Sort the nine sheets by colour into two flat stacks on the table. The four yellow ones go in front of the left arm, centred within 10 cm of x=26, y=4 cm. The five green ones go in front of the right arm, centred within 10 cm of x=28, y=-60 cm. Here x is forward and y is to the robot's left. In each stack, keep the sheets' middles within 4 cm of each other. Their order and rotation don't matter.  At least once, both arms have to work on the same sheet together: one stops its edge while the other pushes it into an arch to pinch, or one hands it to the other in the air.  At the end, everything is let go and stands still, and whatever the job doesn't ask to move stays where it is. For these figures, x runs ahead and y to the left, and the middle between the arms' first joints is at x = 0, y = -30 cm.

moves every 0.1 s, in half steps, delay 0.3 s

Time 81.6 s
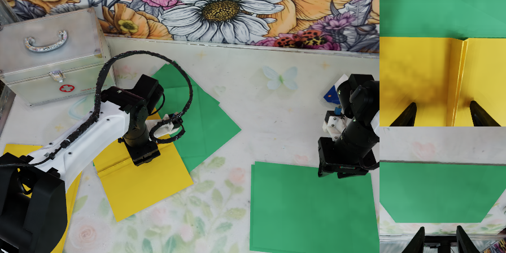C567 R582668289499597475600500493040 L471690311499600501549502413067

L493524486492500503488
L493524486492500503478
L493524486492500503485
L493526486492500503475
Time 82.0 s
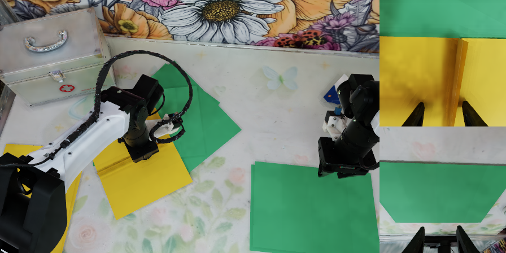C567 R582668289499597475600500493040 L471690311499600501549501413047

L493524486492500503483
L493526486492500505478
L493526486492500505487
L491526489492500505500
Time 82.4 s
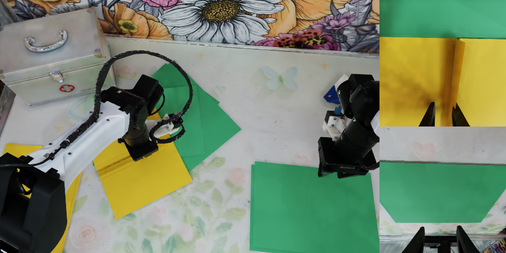C567 R582668289499597475600500493040 L472690311500600501549501413018

L491526489492498505500
L493514490494498502500
L496502494
L496462494496500502498
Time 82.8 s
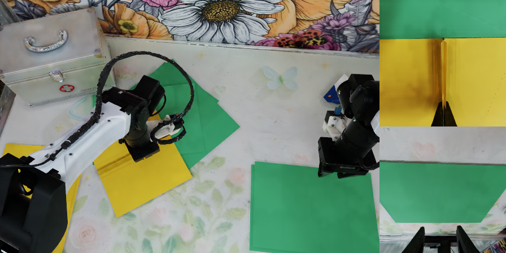C567 R582668289499597475600500493040 L472690311500600501549501413002

L498422498
L498400500
L498388504
L496416498
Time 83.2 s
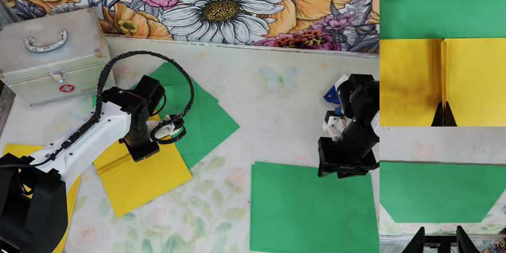C567 R582668289499597475600500493040 L472689310499600500549500413002

L493442492
L496456494
L498458502506500498498
L500458506508500495498
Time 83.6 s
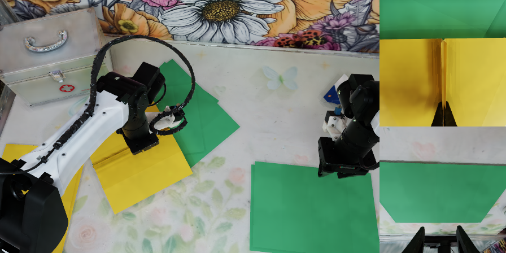C567 R582668289499597475600500493040 L472680311498600498549499413002

L503458508510500495498
L503458510510500495498
L503462510510500495498
L503470508508500497498
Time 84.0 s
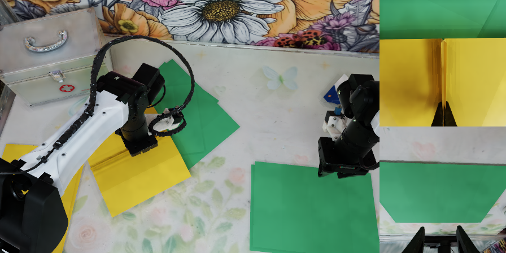C567 R582668289499597475600500493040 L472680309497600496549498413002

L500488502
hold
L498508498
L498508500
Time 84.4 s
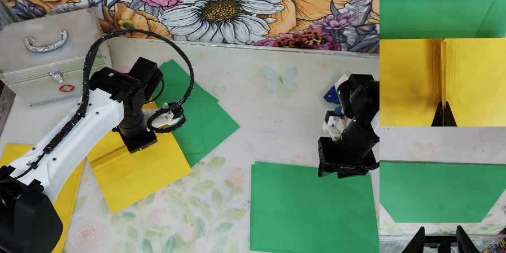C567 R582668289499597475600500493040 L472674311499600500549501413002

L498508498
L498506498
L498506500
L498506500
L498506500
L498506500
L498506498
L483506489498504500498
L466506478498510500498
L427500455500524500498
L398484445506536496498
L375472437510548493498
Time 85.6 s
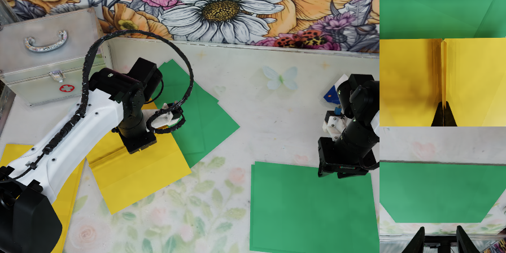C567 R582668289499597475600500493040 L471676309498600499549500413002

L369472439512556493498
L369482437512564493498
L369492431510568495498
L371496429508566495498
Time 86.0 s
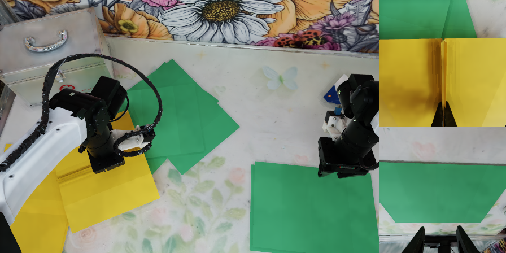C567 R582668289499597475600500493040 L452676297497600495538497407002

L371496429508564497498
L385516440506554498498
L400534445506544498498
L435556465504534498498
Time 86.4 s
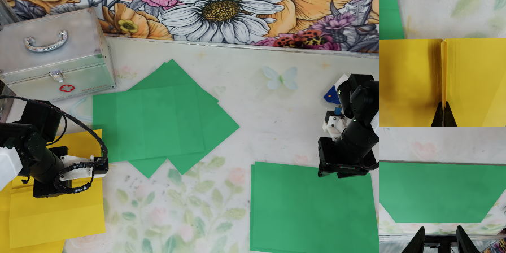C567 R582668289499597475600500493040 L429675284499600497515498401002

L459564481506528500498
L482550503508522499498
L493536513508516499498
L497520514506510500519
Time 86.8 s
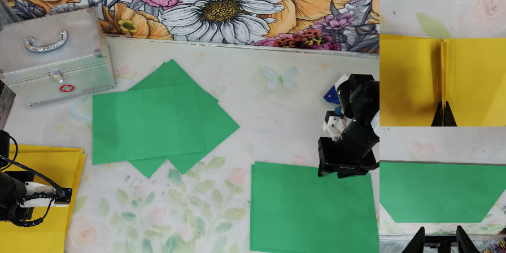C567 R582668289499597475600500493040 L412681273500600497502497400002

L499514508502506498519
L500508502500504498533
L502508498498502498520
L504506498498502498510
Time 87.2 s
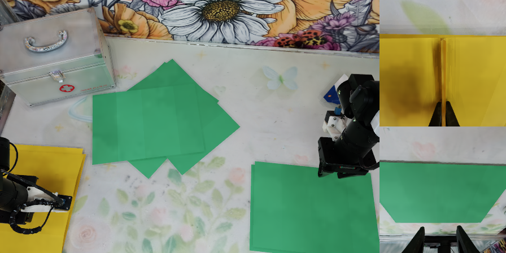C567 R582668289499597475600500493040 L411686274499600501495501400013

L504506496
L504506496
L504506496
L502504498
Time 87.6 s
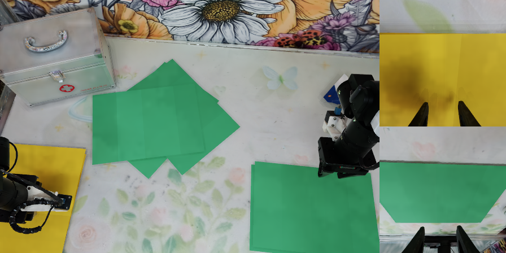C567 R582668289499597475600500493040 L410686274499600501494501400039

hold
hold
hold
hold
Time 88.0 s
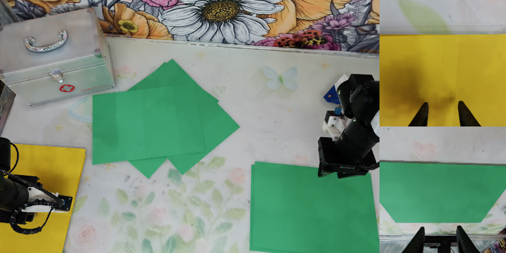C567 R582668289499597475600500493040 L410687274499600500493500400039

L502484500500500498507
L502468502500500498507
L519446513500486496515
L532424526504474496512
L566432547506446494514
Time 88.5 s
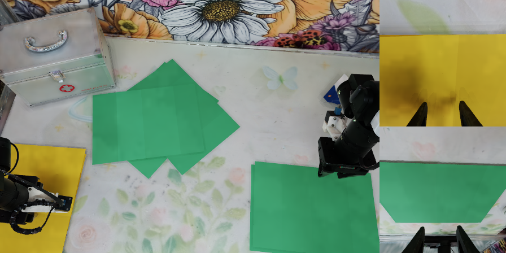C567 R582668289499597475600500493040 L411687273499600500493500400044

L594448557503422490508
L615470564503400486510
L617484572503386482506
L618490576505378484509
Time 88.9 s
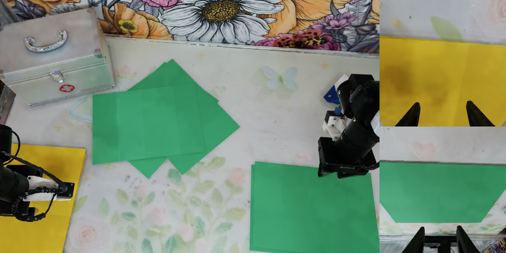C567 R582668289499597475600500493040 L416679279500600502505502400062

L618488586509374485506
L619486594513372487509
L617486598517370487507
L615484600519370489510
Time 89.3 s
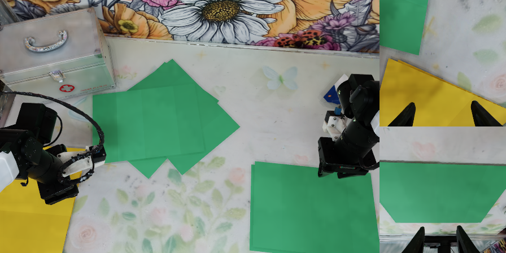C567 R582668289499597475600500493040 L434678288505600503549500413074

L614484602522370492506
L608484603522376496508
L601484599522382498505
L574484581518404499505
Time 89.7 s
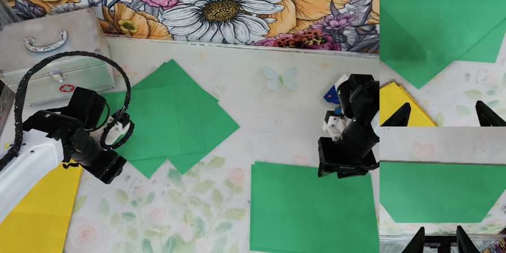C567 R582668289499597475600500493040 L455677300506599510587499451085

L548486559514424501500
L516488531510448503500
L501488518508466505500
L493490511506480506500
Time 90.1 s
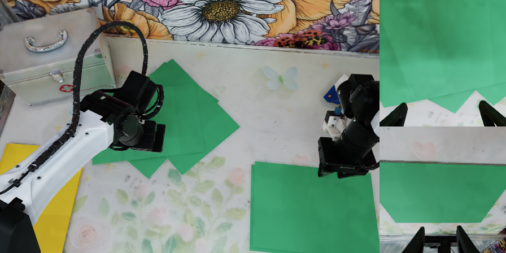C567 R582668289499597475600500493040 L473677313502598519600499496093

L493490513506488506500
L495488514506492506500
L497488516508494505500
L499490514506494504500
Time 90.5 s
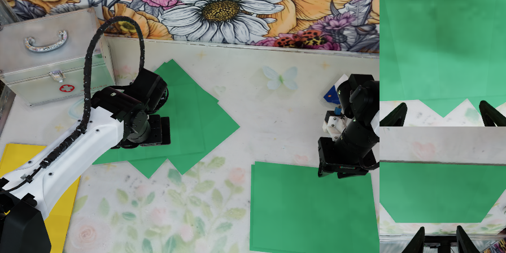C567 R582668289499597475600500493040 L474677314499598519599499511093

L499496508
L500498504
hold
hold
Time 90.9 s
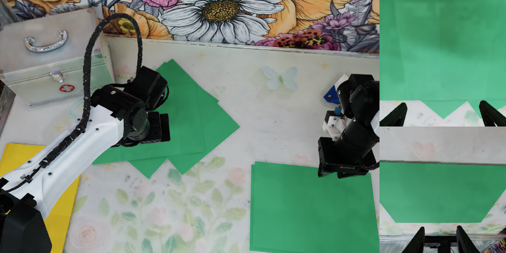C567 R582668289499597475600500493040 L474676316496598522599501514093

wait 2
L504518500
L506536500
L510564499
L510590497
L506584496
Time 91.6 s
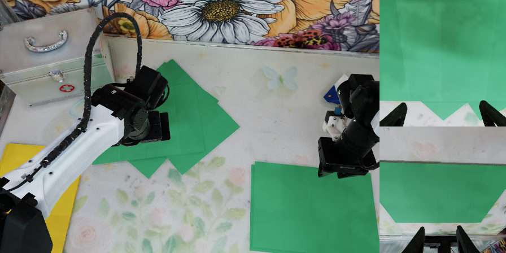C567 R582668289499597475600500493040 L474676316496597522599501515093

L504566500500498500500
L504536502
L502522502502498498500
L500516496
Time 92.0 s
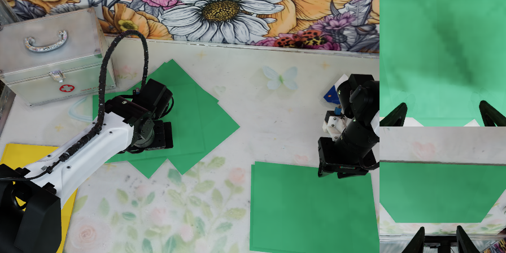C567 R582668289499597475600500493040 L474688315494598520599503515093

L497516492
L495516490
L495516490
L495514488496500500492
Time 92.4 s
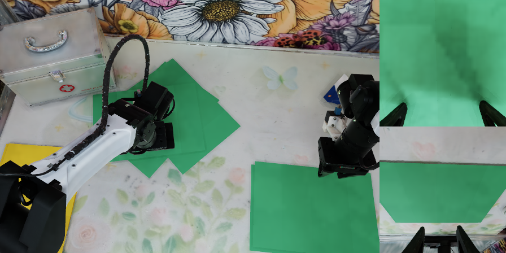C567 R582668289499597475600500493040 L475690316495598521599501515093

L493514486494500502492
L491514483494500502489
L489514483492500503494
L489514483492500503489
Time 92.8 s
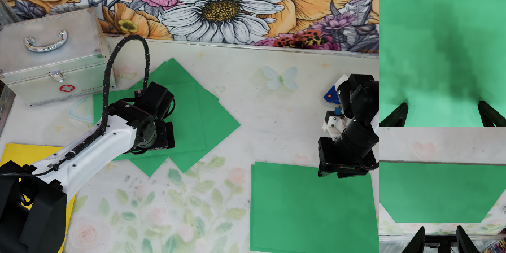C567 R582668289499597475600500493040 L476690317496597523599500516088

L491514483492500505492
L491514481492500505486
L491512481492500505491
L489514481490500505484
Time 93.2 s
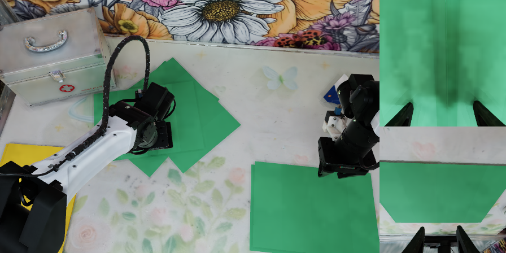C567 R582668289499597475600500493040 L476690317497597524599499516075

L489514481490500505489
L489514481490502505482
L491514481490502505488
L491514481490502505479
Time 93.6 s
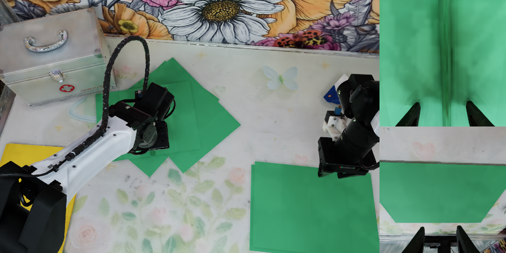C567 R582668289499597475600500493040 L476690317497597524599499516057

L491516481490500505485
L491516481490500505476
L491516481490500505483
L489516481490502505478
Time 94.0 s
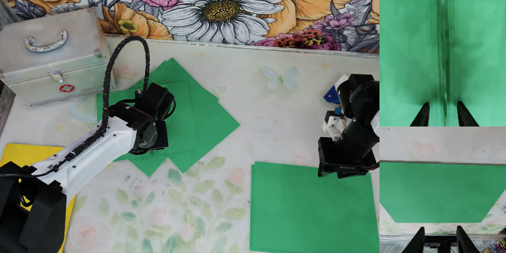C567 R582668289499597475600500493040 L476690317497597524599499516033

L491516481490502505487
L491518481490502503500
L493518480490502503500
L493512484492502503500
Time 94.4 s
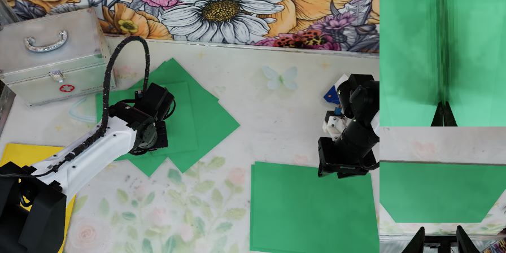C567 R582668289499597475600500493040 L476690317496597524599500516002

L495504486494502502498
L497480486
L499456488498502500498
L502424476
L508394469
L514384471
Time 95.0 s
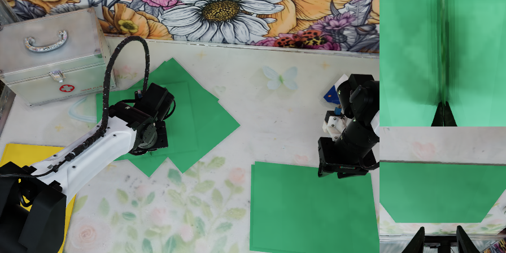C567 R582668289499597475600500493040 L476690317496597524599500516002

L521382484510500493498
L522402504513500491498
L519422515515498491498
L516438521515498491498
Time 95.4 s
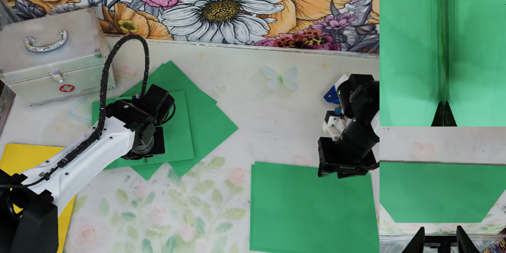C567 R582668289499597475600500493040 L474684309492598516599506515002

L518442523517498491498
L520442527519500489498
L520442529519500489498
L518444527517500489498
